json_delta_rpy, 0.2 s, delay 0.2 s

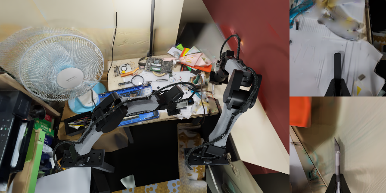R 419 -433 14, 15 -2 -99, -23 -97 -1, 7. L 260 -199 16, 17 -54 -83, -98 -8 -16, 10. Camera -122 -22 888, 47 1 -88, -1 -100 -2

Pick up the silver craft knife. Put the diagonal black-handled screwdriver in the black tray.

{"right": {"position": {"x": 17.8, "y": -1.7, "z": 15.5}, "rotation": {"roll": -0.3, "pitch": -3.5, "yaw": 0.0}, "grip": 0.01}, "left": {"position": {"x": 10.6, "y": 27.3, "z": 6.2}, "rotation": {"roll": 0.4, "pitch": 1.8, "yaw": -0.6}, "grip": 0.04}}
